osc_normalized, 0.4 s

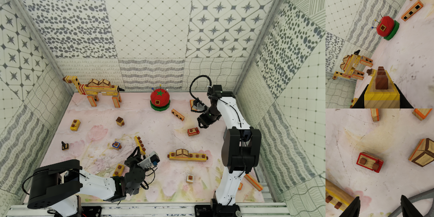R 398 -292 122, 15 15 -98, 61 -79 -3, 58. L 249 42 116, 99 -7 -15, -16 -53 -83, 31. Camera -107 -68 869, 63 0 -77, -1 -100 0

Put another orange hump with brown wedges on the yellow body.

[0.244, -0.175, -0.101, 0.007, -0.014, -0.387, -0.28, 0.000, 0.000, 0.000, 0.000, 0.000, 0.000, 1.00]
